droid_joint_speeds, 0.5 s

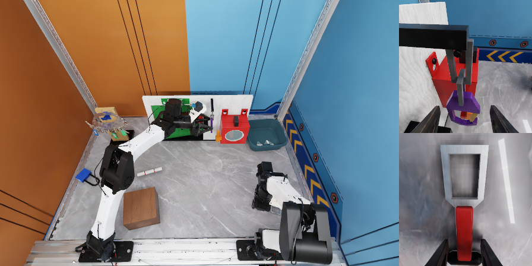R joints -5 75 34 -47 3 104, 177 -332 17, 0 -6 -100, -95 32 -2, 39. L joints -29 132 115 -5 51 17, 477 -109 233, 13 -96 -24, -99 -14 0, 61. Camera -123 -69 888, 64 0 -77, -1 -100 -1

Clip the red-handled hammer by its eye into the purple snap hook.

[0.00, 0.00, -0.01, 0.00, 0.00, 0.00, 0.58, -0.02, 0.04, 0.05, 0.00, -0.02, -0.01, 0.35]
